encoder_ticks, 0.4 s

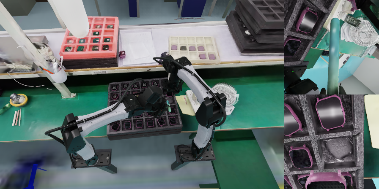R joints 22 105 104 -87 -2 29, 314 -166 185, 1 5 -100, -12 -99 -5, 38. L joints -63 95 84 -31 7 -106, 196 -129 236, 24 -71 -66, 55 -46 70, 11. Camera -155 7 934, 53 -1 -85, -5 -100 -2
2295,3244,3229,1056,2026,2379,38,1328,3123,3001,1694,2124,840,11

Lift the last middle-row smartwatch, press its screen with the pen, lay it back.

2295,3225,3070,1171,2048,2279,28,1314,3012,3089,1456,2002,1078,0
